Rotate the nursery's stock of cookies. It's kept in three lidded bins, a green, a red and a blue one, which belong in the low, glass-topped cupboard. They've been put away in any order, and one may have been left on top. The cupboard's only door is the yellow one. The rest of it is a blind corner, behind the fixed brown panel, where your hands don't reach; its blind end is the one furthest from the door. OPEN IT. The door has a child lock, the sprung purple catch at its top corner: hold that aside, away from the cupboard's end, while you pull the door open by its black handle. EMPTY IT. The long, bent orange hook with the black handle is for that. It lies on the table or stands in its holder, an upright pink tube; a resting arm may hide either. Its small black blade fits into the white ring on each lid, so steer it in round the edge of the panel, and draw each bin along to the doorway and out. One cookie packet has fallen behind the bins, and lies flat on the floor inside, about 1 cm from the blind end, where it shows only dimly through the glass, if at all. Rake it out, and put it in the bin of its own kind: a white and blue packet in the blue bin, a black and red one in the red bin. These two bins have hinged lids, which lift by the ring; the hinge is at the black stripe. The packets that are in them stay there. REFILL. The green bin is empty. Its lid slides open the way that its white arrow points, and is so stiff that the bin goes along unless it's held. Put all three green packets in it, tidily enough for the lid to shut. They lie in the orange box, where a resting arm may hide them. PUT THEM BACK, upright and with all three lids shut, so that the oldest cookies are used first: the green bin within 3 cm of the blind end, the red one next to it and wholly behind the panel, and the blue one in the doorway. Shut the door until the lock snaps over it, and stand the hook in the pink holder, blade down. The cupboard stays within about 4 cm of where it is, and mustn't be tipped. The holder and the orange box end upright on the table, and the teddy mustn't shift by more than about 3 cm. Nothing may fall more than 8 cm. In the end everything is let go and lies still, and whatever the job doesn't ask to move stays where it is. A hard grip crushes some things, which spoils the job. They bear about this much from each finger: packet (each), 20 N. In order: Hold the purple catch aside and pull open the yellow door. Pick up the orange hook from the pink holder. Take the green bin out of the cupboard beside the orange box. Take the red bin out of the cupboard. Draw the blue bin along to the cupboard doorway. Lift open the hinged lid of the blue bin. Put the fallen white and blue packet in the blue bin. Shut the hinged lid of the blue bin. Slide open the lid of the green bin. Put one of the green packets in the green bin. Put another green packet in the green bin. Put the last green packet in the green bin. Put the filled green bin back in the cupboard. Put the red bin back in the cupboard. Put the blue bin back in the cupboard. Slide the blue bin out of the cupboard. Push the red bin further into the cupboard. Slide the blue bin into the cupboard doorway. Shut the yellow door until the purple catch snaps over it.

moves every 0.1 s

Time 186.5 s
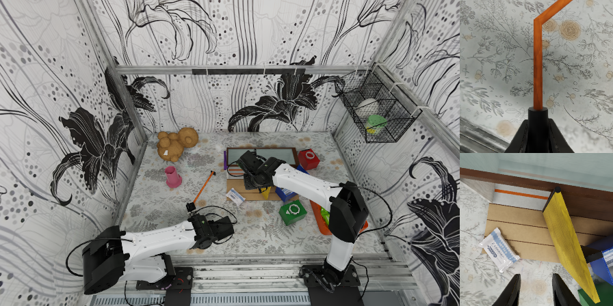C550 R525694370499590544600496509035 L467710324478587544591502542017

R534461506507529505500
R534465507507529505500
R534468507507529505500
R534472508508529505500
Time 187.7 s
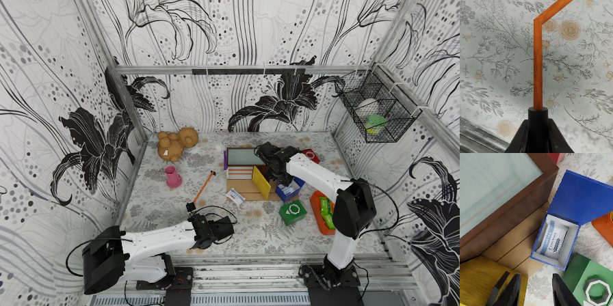C550 R557694375530589534575500434035 L467710324478587544591502542017

R524520505505524500500
R517518506505520500500
R513515506505516499500
R511511505506512499500
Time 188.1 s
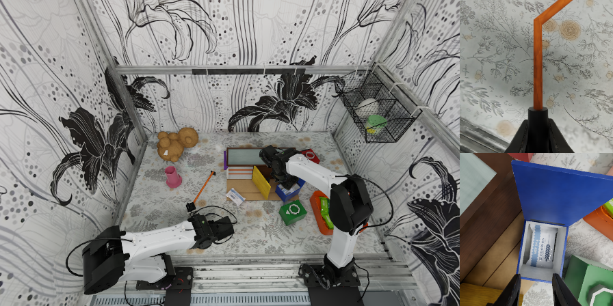C550 R562701374536589527561499421035 L467710324478587544591502542017

R509508505505509499500
R509506505505508498500
R507504506505507498500
R507504505504506498500
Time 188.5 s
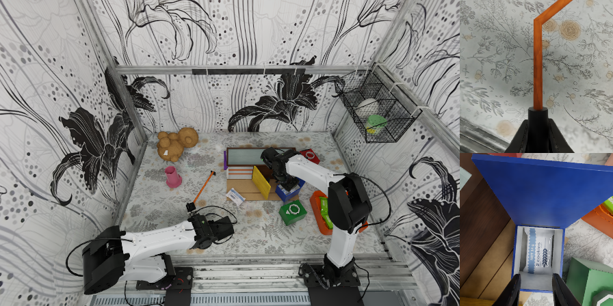C550 R565704374538589524556499417035 L467710324478587544591502542017

R507504505504506498500
R507504505504506498500
R506503504504504498500
R504501504504503498500
